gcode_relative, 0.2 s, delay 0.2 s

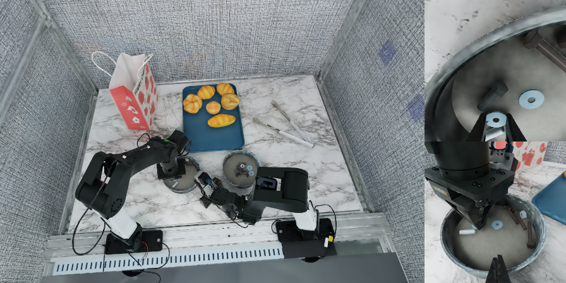R 192 71 51, 67 68 -29, 71 -71 -3, 0. L 233 164 19, -2 1 -100, 15 -99 -1, 20. Camera -142 14 935, 50 -1 -87, -6 -100 -2

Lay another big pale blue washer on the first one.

T1 G91 G1 X-0.8 Y0.4 Z0.0 A-0.2 B0.0 C0.0 S0.0
T2 G91 G1 X14.3 Y-13.8 Z-4.0 A-0.3 B-0.5 C0.1 S14.0
